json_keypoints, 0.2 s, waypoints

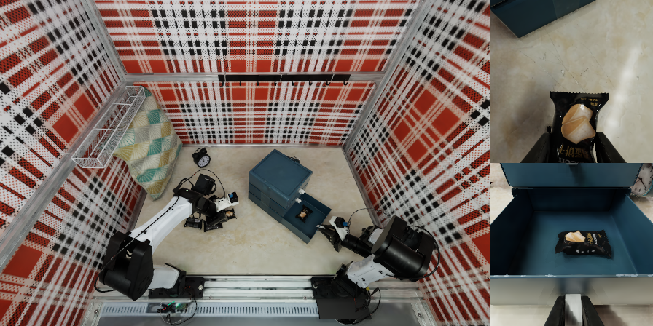R 217 -293 39, 62 69 -37, 75 -66 0, 13. L 248 138 111, 14 -48 -86, -95 -32 2, 40. Camera -120 49 895, 64 0 -77, 0 -100 0
{"right": {"points": [142.7, -376.6, 84.1, 204.1, -282.3, 39.2, 229.0, -304.4, 39.1]}, "left": {"points": [230.6, 195.4, 214.4, 219.2, 127.9, 111.3, 276.0, 147.2, 109.9]}}

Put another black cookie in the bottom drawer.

{"right": {"points": [142.7, -376.6, 84.1, 209.1, -286.7, 39.2, 224.1, -300.0, 39.1]}, "left": {"points": [205.3, 162.1, 210.5, 199.5, 94.2, 107.6, 252.4, 117.9, 105.3]}}
